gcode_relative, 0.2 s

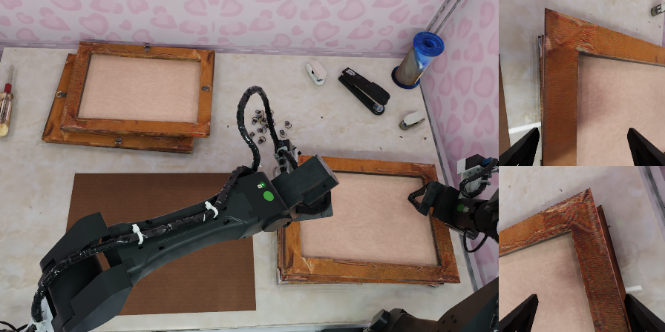R 256 -443 116, 45 16 -88, -32 -89 -32, 90. L 266 -168 127, 34 -43 -84, -3 -90 44, 91. Camera -8 11 863, 43 -10 -90, -4 -100 9

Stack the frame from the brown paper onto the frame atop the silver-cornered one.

T1 G91 G1 X0.6 Y-17.7 Z-12.6 A-2.3 B0.2 C0.2 S89.6
T2 G91 G1 X0.9 Y8.1 Z-20.2 A2.5 B0.8 C0.8 S89.6
